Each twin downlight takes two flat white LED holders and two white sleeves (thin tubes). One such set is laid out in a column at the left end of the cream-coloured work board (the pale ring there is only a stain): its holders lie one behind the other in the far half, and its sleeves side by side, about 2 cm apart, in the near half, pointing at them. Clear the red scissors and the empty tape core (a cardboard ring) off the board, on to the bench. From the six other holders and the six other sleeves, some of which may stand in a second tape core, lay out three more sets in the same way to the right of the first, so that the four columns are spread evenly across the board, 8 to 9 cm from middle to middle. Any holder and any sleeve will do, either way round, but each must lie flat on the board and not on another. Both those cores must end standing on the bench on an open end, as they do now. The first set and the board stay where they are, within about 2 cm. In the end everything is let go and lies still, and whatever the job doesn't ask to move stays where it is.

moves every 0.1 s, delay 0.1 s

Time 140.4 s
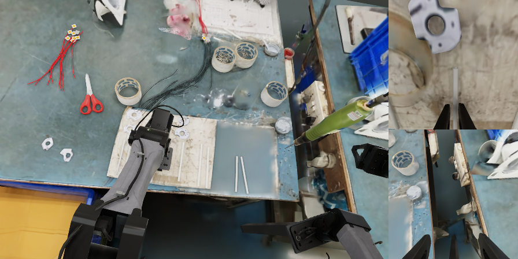C566 R634635297515576563597499478060 L490681297498599511599503488012

L465456530516495497540
L448478536510492498540
L431491540507491498526
L424501539505491499506
L420501533505492499500
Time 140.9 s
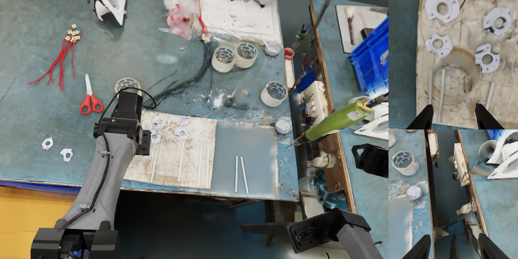C566 R634635297515576563597499478060 L471672307497597523600503502055

L420494529507492499500
L418487525510493499500
L416485520511493500500
L415489511510494500500
L415492506509494501500
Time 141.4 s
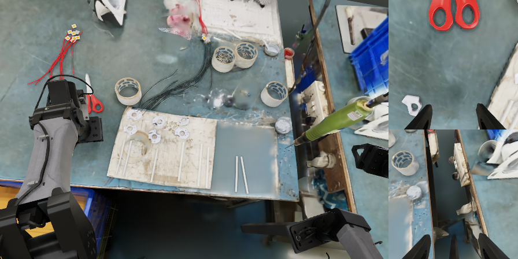C566 R634635297515576563597499477060 L431674314491596526597503523057

L425504501506496500500
L435513498504497499500
L455518497502499498500
L470519498501501498500
L486511503502503498500
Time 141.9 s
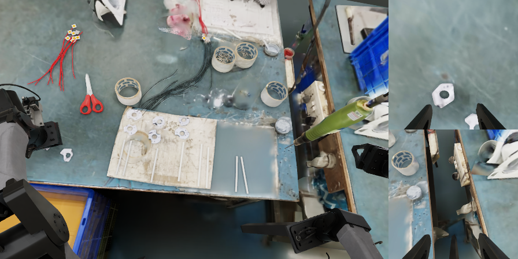C566 R634635297515576563597499477060 L407682310490597523594502533057

L494505508503503499500
L497502509504503499500
L497504508503503499500
L499509506502503498500
L499514504501502497500
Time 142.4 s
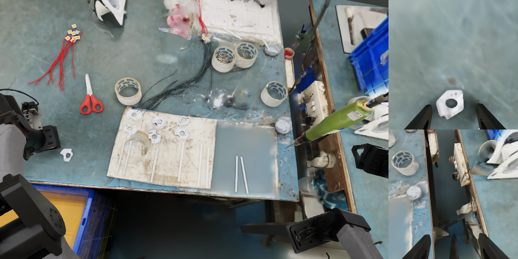C566 R634635297515576563597499477060 L406686310492597522595501532057

L501519501499502496500
L502524499498502496500
L502523497497502496500
L503523495497502496500
L504523495497502496500
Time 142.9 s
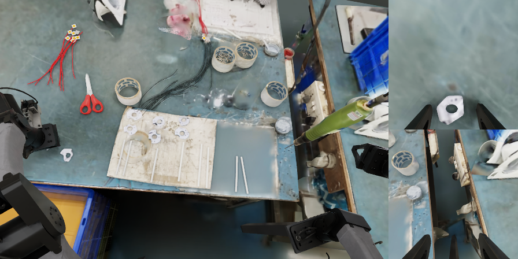C566 R634635297515576563597499477060 L405686311492597523595500532057

L504523494497502496500
L504523494497502496500
L504523494497502496500
L504523494497502496500
L504523494497502496500
L504523494497502496495
L504523494497502496495
L504523494497502496492
L505523493496502496492
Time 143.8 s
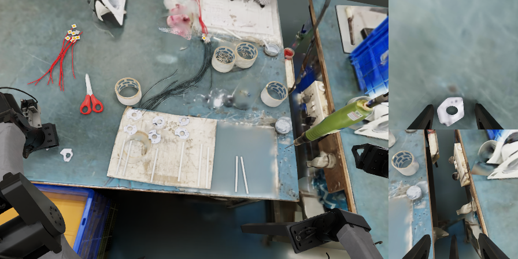C566 R634635297515576563597499477060 L405686312492597524595500532052

L505523493496502496492
L505523492496501496492
L505523491496501496492
L506523491495501495492
L506524490495501495492
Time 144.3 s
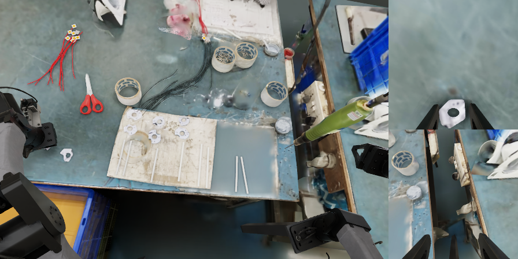C566 R634635297515576563597499477060 L404686312492597525595500532038

L506523490495501495492
L506523490495501495492
L506524489495501495492
L506523489495501495495
L506523489495501495495
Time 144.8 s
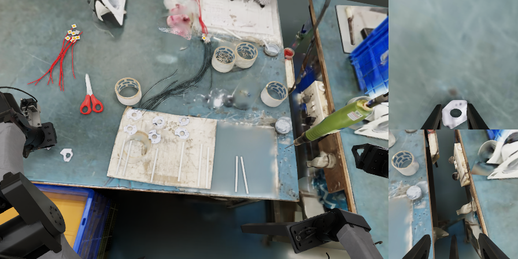C566 R634635297515576563597499477060 L404686313492596525595500532032

L501473497504501502506
L496422505514501509500
L503407511517504510500
L509395519520506512500
L529429531513511508500
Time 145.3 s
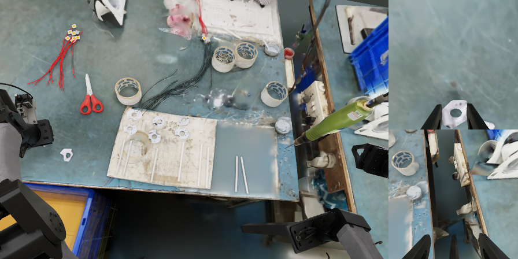C566 R634635297515576563597499477060 L404671314486593534595503532032

L549471541505515502500
L572502549498520499500
L583519548494522497500
L587517541494522497500
L585505536496521499500
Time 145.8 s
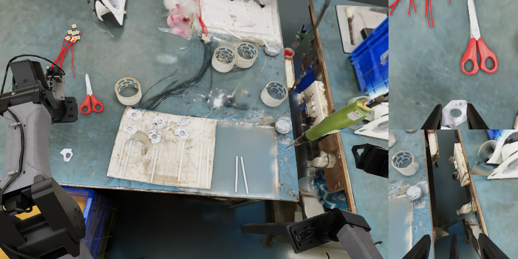C566 R634635297515576563597499477060 L426669331492592538599504511032

L585491531500520500500
L587485529501520500500
L590489522501520500500
L591493517499520500500
L592497507498520500500
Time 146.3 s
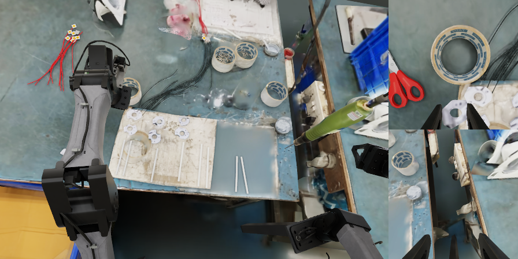C566 R634635297515576563597499477060 L463669344503593538598503483032

L592496503499520500500
L592495496499519500500
L592493493500519500500
L591498487499519500500
L590504481497519501500
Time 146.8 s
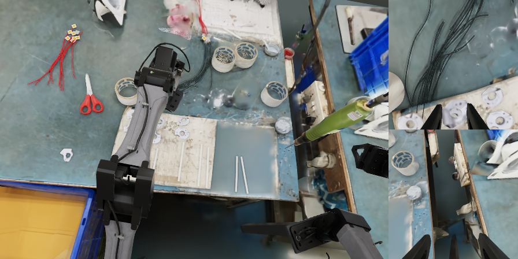C566 R634635297515576563597499477060 L502670346513593535590503457032

L579516477495517502500
L568525474493515502500
L545528475492511503500
L529524481493507503500
L513515489496504502500
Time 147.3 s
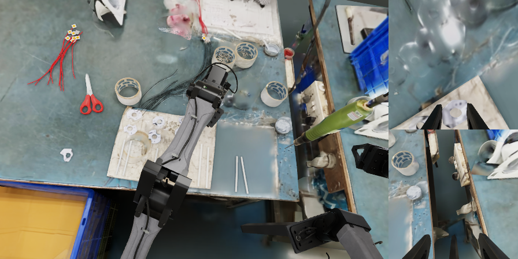C566 R634635297515576563597499477060 L532679337518595525578501438032

L504508495497502501500
L499505497
L498507497498501501500
L498510496497501501500
L498513495496501502500
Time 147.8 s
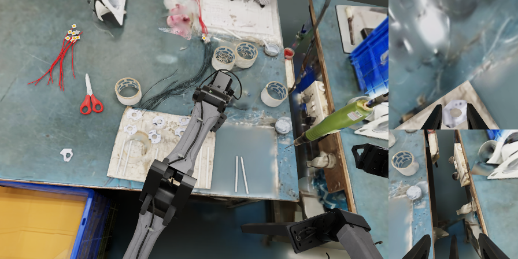C566 R634635297515576563597499477060 L535684335517596521577500436032

L497516494496501502500
L497519494495501502500
L496523493495501503500
L496527492494501503500
L496527492494501503500
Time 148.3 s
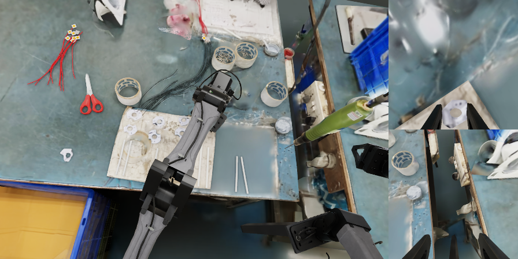C566 R634635297515576563597499477060 L535684335517596521577500436032

L495526492494501503500
L496527492494501503500
L496527492494501503500
L496526492494501503500
L495526492494501503500
L495527492494501503500
L496527492494501503500
L498507496498501501514
L499487500502501499513
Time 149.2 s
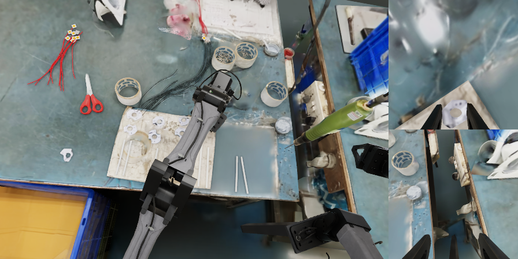C566 R634635297515576563597499477060 L535684335517596521577500436034

L500455503508501497508
L500424507513500495500
L506415502514498493500
L512408498514496492500
L523425481508490492495
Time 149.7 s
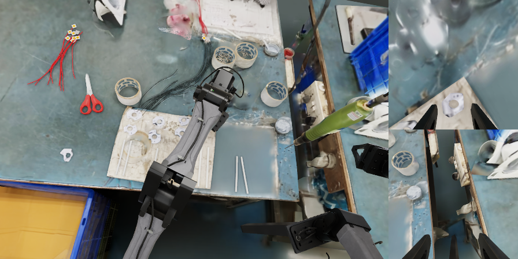C566 R634635297515576563597499477060 L536676335519595525577501437044

L533450465501484493495
L543474445494479494492
L548483438492475494492
L543481436493471494492
L537473439496468493492
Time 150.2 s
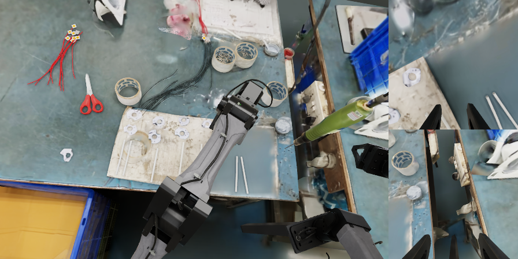C566 R634635297515576563597499477060 L549670316517597520587495452032

L526472447499468494492
L520473455500469495492
L512490469500475498493
L506506478499479501500
L499515489499486503500
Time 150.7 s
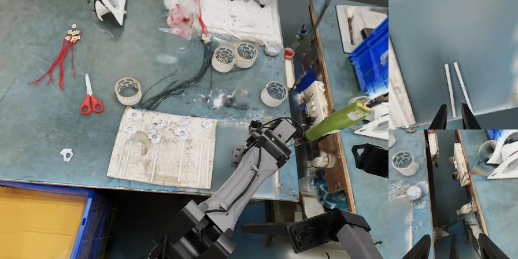C566 R634635297515576563597499477060 L559672293510599513598493480019

L497518496499491504500
L497521500499495504500
L496527499498497505500
L495525498498498505500
L495519498499499505500
